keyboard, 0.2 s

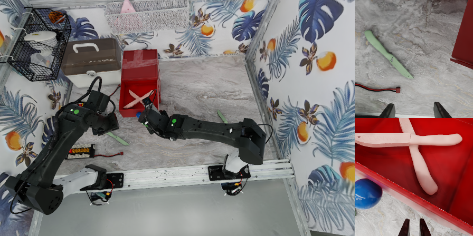R -118 732 378, -39 67 63, 84 -2 54, 11. L -291 732 330, 8 96 27, 95 -16 28, 45. Camera 909, -1 89 45, 100 1 0

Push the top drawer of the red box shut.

R> a3 w35 i4 e2 j2 x1 L> a11 f46 s1 k3 q17 l2 z5
